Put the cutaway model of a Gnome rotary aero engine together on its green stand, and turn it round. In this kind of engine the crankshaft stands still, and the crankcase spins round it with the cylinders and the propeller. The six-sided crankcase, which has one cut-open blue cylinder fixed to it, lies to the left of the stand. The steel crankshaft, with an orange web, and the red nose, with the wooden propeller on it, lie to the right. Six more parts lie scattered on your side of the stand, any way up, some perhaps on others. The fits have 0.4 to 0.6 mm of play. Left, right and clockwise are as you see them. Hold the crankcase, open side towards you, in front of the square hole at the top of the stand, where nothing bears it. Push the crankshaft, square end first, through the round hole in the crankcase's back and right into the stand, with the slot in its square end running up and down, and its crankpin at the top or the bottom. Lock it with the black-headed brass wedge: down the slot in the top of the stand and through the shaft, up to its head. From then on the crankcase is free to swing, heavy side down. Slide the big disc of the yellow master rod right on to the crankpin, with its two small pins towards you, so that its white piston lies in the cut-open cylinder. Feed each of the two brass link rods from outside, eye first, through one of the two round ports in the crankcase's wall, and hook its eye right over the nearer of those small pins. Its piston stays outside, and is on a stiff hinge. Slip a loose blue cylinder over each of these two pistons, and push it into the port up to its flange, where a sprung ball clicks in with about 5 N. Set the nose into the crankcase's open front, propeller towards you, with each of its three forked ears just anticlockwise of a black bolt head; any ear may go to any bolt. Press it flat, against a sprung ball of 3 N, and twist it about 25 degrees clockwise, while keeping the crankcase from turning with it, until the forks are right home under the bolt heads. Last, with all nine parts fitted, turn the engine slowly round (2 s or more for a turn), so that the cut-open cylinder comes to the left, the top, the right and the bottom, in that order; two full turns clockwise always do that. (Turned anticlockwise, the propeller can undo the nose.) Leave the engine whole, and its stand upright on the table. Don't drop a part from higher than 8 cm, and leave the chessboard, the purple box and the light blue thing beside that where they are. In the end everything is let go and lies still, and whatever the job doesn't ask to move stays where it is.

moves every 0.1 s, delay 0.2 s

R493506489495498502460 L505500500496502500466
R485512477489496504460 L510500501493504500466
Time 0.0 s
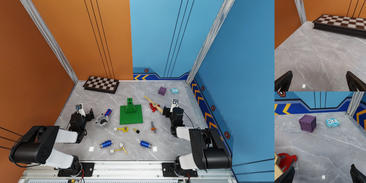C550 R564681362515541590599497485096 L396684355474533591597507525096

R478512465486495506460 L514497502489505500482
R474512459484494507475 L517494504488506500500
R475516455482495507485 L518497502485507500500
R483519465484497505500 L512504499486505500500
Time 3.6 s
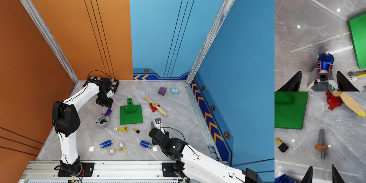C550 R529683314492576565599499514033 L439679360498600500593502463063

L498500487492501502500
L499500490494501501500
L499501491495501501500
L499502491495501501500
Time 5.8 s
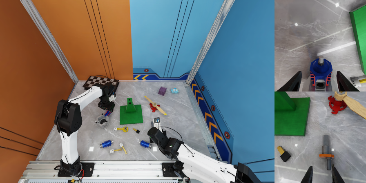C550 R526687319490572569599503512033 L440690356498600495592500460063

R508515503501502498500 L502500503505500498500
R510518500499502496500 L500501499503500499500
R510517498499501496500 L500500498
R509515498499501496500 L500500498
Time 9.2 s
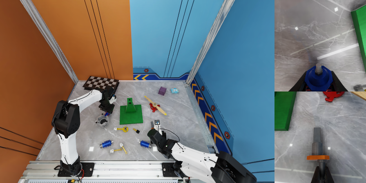C550 R530697320496573569600499508010 L441694356501600500591500459039

hold
R499489498 L499489500
R498478498500500501491 L499478500
R490468497503501509491 L499466498507497501490
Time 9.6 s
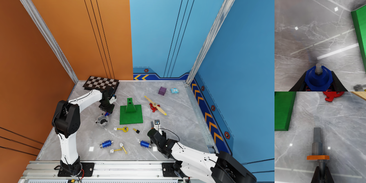C550 R530697320496573568600498508010 L441694356500600500591500459039

R481460499508503517491 L499459494514494501490
R473464499511504524491 L497458490519491502490
R471470499511505527491 L497456491524488501490
R472474501511507529491 L496459498528486499490
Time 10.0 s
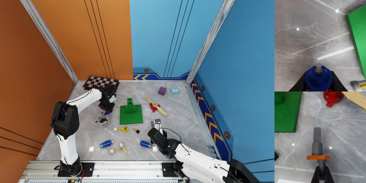C550 R528690318492572568600504508010 L441688355499600504592502460039

R473474502511508531491 L496465503529485498490
R473474502511508533491 L496468505529484496490
R472471503511508534491 L497468508529484495490
R471469504510508535491 L498465510531484493490
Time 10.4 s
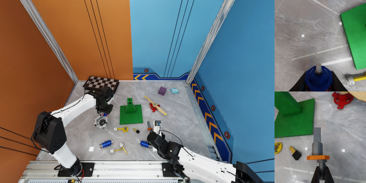C550 R521687315478566571597525507010 L441679349497597523595510470039

R471467504509508536491 L498463511531483491490
R471465504508507538491 L498462511532483489490
R471465503508507538491 L498461511532483488490
R471463503507506539491 L499460512532483487490
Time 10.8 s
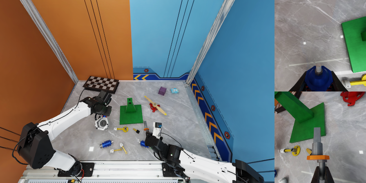C550 R514684314465557574588547505010 L441673347496591542598512484039

R471462502506505540491 L500458513532483485490
R472461502505504540491 L500458514532483483490
R472460501504504541491 L499458513533483482490
R471459500503503541491 L499461513532483480490
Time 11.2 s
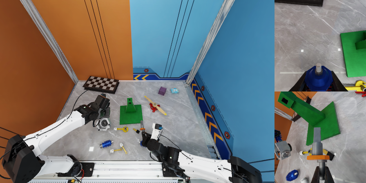C550 R507680313454546576573569503010 L441668345496581558600506497039

R472458499503502541491 L500463513533483479490
R473456498502501541491 L501464513532484477490
R475455497501500542491 L501464513533484476490
R475452497500499543491 L501463513533484474490
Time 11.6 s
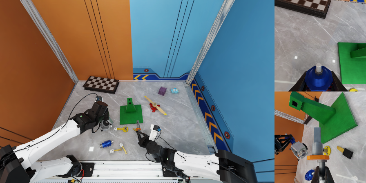C550 R499678311444535575553585501010 L441666343497570571600495509039

R475452495500498544491 L501460513534483472490
R476453499499497542491 L501459512533484470490
R478453503499496541491 L501456512533484469490
R485455504501497534491 L500455511533484467490
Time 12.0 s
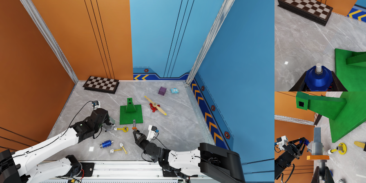C550 R493674311438524575533594497010 L441667342498559580597483516039

R490456502503498528491 L500454509533484466490
R493457499504498522491 L499454508532485465490
R495462499504498519491 L499453506532485463490
R496467499504498515491 L498452506532486462490
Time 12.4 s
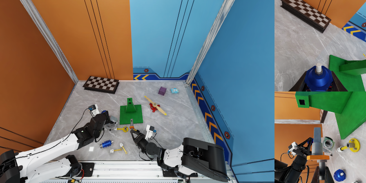C550 R488672312433514573512599493010 L441667341498545589590463521039

R497469499504499514491 L497452504531486461490
R497472499504499512491 L497453504530486460490
R498476499504499510491 L496456502529487460490
R499483500503500508491 L496457501528488459490
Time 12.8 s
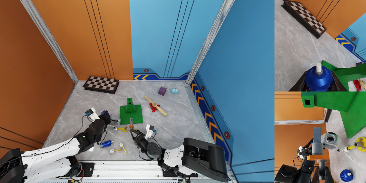C550 R488668312432508573506600494010 L442665341498530595579443520039

R499490499502500505491 L494457499527488458490
R500496499 L498456502525489462490
R500501500 L501457504522491466490
R500505500 L502460505519493471490
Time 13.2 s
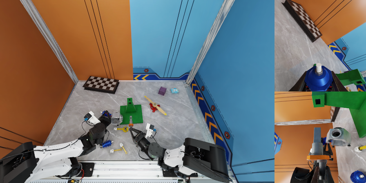C550 R487662312431500573497600497010 L443665340495519598565426517039

R500506500 L502460505518494473490
R500506500 L503459506517494474490
R500504500 L505458506517495475490
R500503500 L506458507517495475490
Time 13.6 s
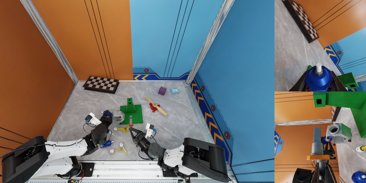C550 R487662312431499573496600497010 L445664341493514599558420515039

R500502500 L503459505516496476490
L500461504515496478490
L497462502514496479490
L497463502514496480490
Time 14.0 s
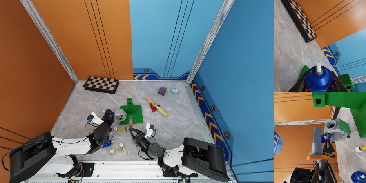C550 R487663312431500573496600497010 L447663343493511599554417514039

L497464502514497480490
L498464502513497480490
L498466501513498481490
L499470501511498484490
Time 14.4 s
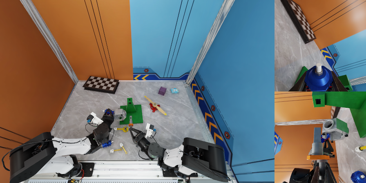C550 R487663312431500573497600497010 L447662343491510599551415513039

L499474500510499487490
L499479500508500490490
L500482500506500492490
L501487500505501494490
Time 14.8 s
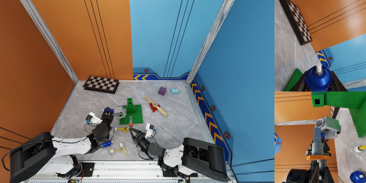C550 R487663312431501573497600497010 L447658343490505599544410509039

L501492500503501496490
L501496500
hold
L502501500
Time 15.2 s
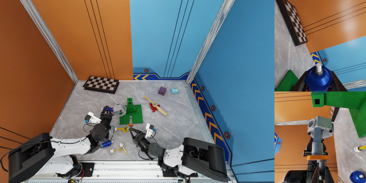C550 R487663312431501573498600497010 L446654343489500599538407504039

L502502500
L501502500
L501502500
L501502500
L501502500
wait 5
R498499498 L512500500500500500490
R496498496500499499491 L524498501501499499490
R496498496 L536498502501500499490
R497498498 L541499503501500499490
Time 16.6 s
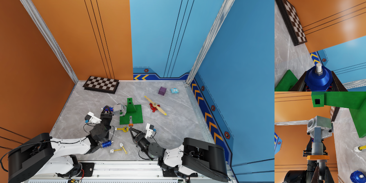C550 R487663312431501573497600497010 L448653343490500600537407504039

R498500500 L528500503
R498502500 L517500503501497500490
R494500496500497500491 L510500503501496500490
R490498492501494501491 L509501504501496501490
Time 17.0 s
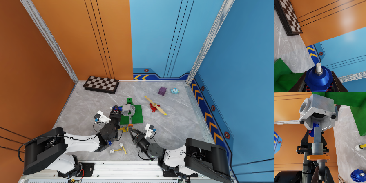C550 R487662311430501572498600497010 L463653344496499600536407501039

R491499507501495500491 L506501503500497501490
R493500521500497500491 L501502502500497501490
R495500523 L498502500500497501490
R496501521500499500491 L498503500500497502490
